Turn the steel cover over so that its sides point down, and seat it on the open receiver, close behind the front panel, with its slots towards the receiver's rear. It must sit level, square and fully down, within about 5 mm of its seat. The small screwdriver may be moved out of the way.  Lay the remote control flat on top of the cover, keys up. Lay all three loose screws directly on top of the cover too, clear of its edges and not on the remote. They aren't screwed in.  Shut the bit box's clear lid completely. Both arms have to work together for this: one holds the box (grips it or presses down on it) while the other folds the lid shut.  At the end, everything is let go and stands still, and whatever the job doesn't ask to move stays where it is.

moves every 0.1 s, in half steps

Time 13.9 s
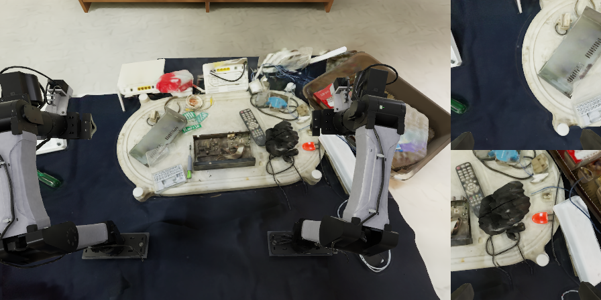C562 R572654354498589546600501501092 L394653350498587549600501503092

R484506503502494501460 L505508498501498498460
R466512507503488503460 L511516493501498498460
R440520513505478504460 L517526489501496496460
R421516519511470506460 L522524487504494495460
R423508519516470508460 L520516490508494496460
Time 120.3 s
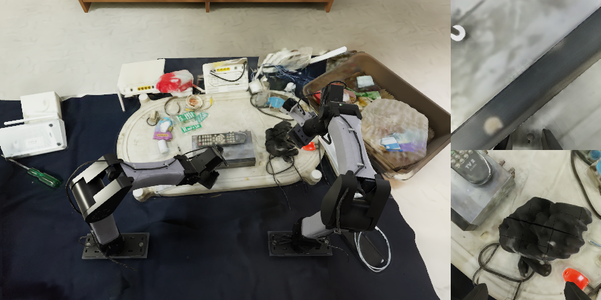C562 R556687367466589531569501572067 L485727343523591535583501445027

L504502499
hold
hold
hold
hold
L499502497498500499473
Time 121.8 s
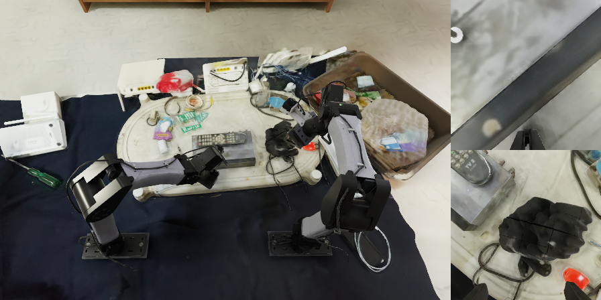C562 R556687367466589531569501572067 L485726343522592533583500444005

L501400492
L505382498506500496495
L504400499506500494495
L501428496506500496495
L498454495
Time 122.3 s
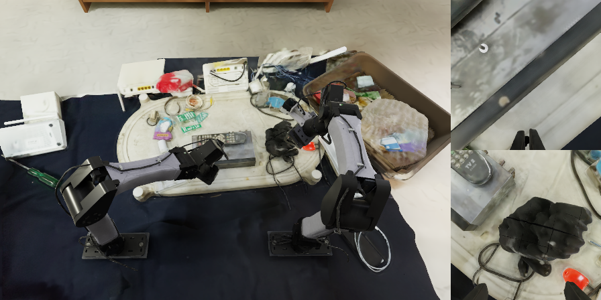C562 R556687367466589531569501572067 L485716343523592533583499444005

L499460497
L504458499506498496495
L506458502506498496495
L507458505508498494495
L507466505506498494495
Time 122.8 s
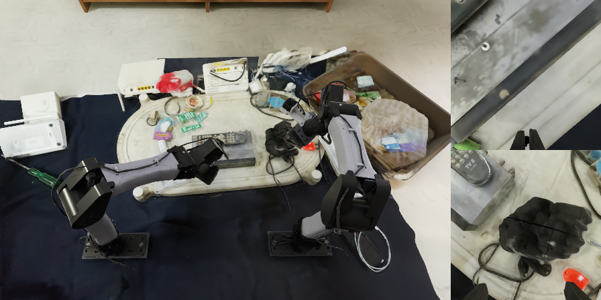C562 R556687367466589531569501572067 L485713342523592532583499444005

L503484503
L499498504
L499504504
L499504504
L499504504
L499504504
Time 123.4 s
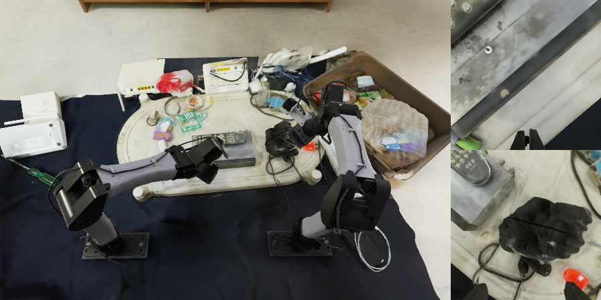C562 R556687367466589531569501572067 L486711342524591534583498444005

L499504504
L499504502
hold
hold
hold
L513504522
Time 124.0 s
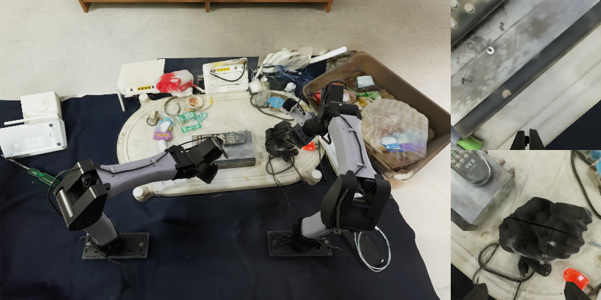C562 R556687367466589531569501572067 L486710342524591534583499444005

L527504544
L540506565
L538512571
L521514554496502505495
L516516544495504507495
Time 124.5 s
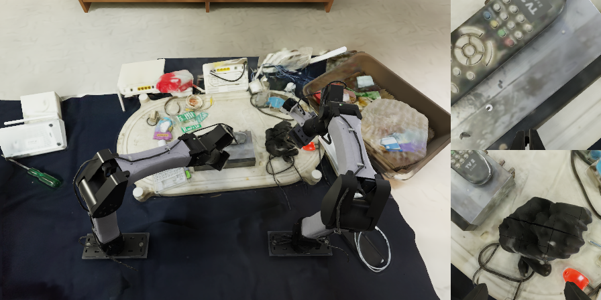C562 R556687367466589531569501572067 L495709354525589537584499446005

L513516534494506506495
L514518537494506506495
L508520532494504506495
L500522517492504506495
L499526510492506504495
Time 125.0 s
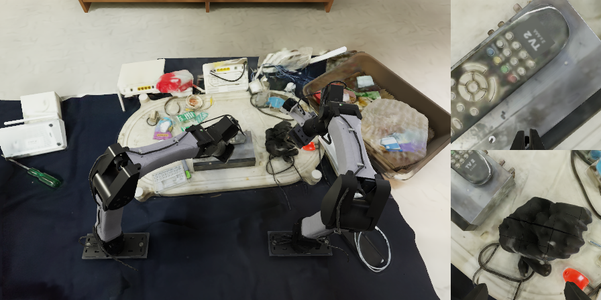C562 R556687367466589531569501572067 L499709361524589538584500446005

L498530506492506504495
L499534508492504504495
L500532511495504502495
L501532509495504502495
L500530506496504501495
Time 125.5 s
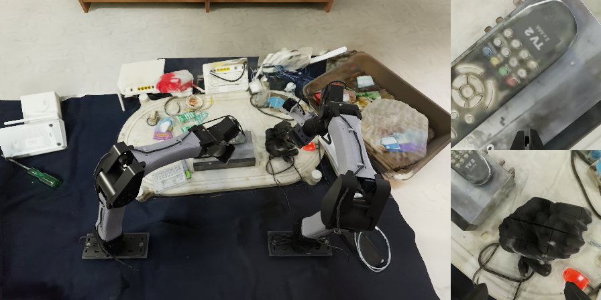C562 R556687367466589531569501572067 L499712362523590536584501446005

L502530507496504499495
L502526507496504499495
L502524507
L502522507
L502520507
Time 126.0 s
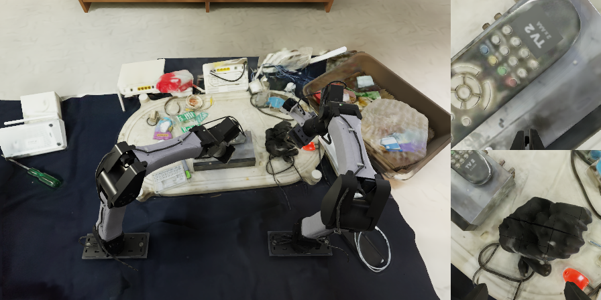C562 R556687367466589531569501572067 L499714362522591536584501446005

L502520507
L502518505
L502512501
L503506499
L499504496
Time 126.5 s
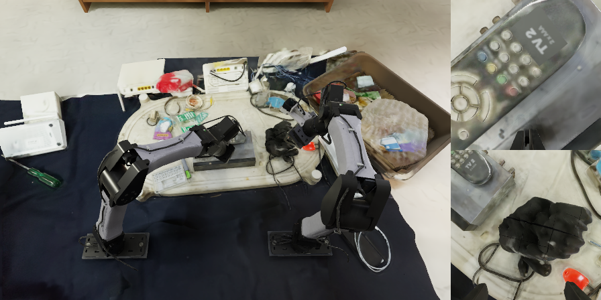C562 R556687367466589531569501572067 L499715363524591535583500444005

L497504497
L495506496
L494504498
L496502499
hold
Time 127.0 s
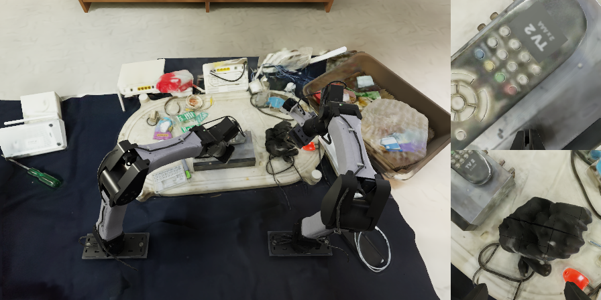C562 R556687367466589531569501572067 L499716363524591534583500444005

hold
L498500499500500500515
L498500499500500500515
L498500499500500500512
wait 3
L498472489500496500500
L499446478500494500500
L495428466502478501500
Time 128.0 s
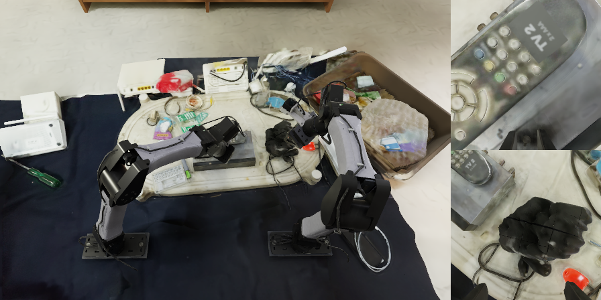C562 R556687367466589531569501572067 L498716362523591534584499445019

L491412461504462499500
L493400459510450497500
L494396464513442494500
L485402469513436494500
L477408470512434496500
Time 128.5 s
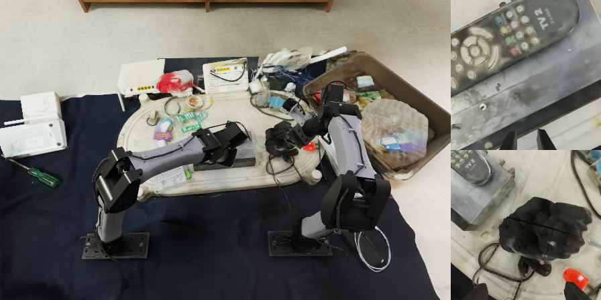C562 R556687367466589531569501572067 L498707354513591539595500469019

L473410469513432498500
L472408467513432498500
L472414471513438498500
L470424472513444500500
L466448482509460503500
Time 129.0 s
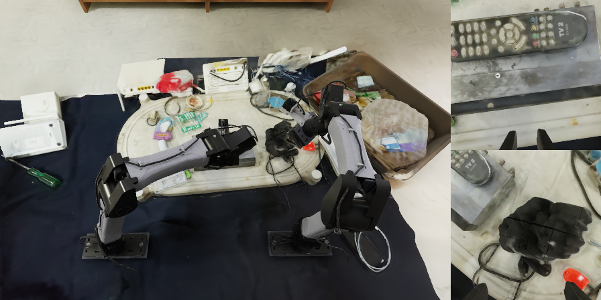C562 R556687367466589531569501572067 L498696350503589545600496501019

L471462487507474505500
L476474491506484506500
L482472496506490506500
L486472497507492505500
L489472496507494505500
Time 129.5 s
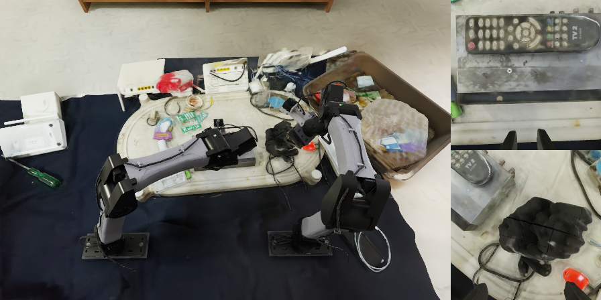C562 R556687367466589531569501572067 L495695349498589545600498509019

L491478497507496505500
L493484495505498504500
L496488499
L497492501
L499494502
